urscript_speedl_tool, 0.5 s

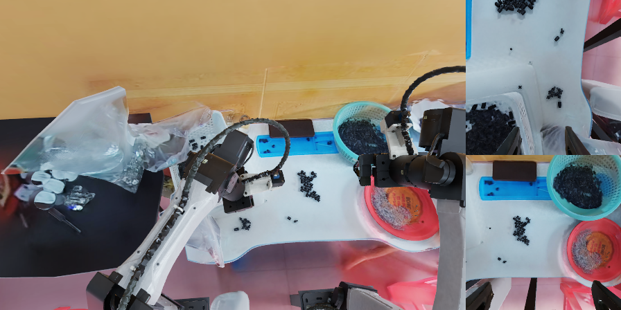R 319 545 248, -1 88 47, 100 -1 5, 93. L 29 658 218, 36 93 8, 16 2 -99, 43. Camera 844, -1 89 46, 100 1 0

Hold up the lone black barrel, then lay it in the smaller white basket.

speedl(in_tool([0.000, 0.000, 0.000, 0.00, 0.00, 0.00]), a=5) # right
rq_move(0) # right
speedl(in_tool([0.095, 0.004, 0.097, -0.30, -0.03, 0.64]), a=5) # left
rq_move(174) # left
